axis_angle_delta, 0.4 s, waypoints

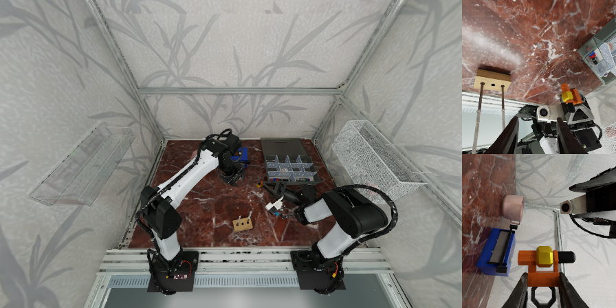R 291 -103 152, 44 90 5, -19 4 98, 29. L 278 18 204, -5 -45 -89, 66 -68 30, 38. Camera -45 55 798, 63 1 -77, 0 -100 -1

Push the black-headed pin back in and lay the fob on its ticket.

right position: 2.3 -2.5 -0.8; rotation: 0.22 0.75 -0.62 22.5; gripper: 0.0
left position: -1.6 7.6 2.5; rotation: 0.27 -0.77 -0.59 37.5; gripper: 4.0
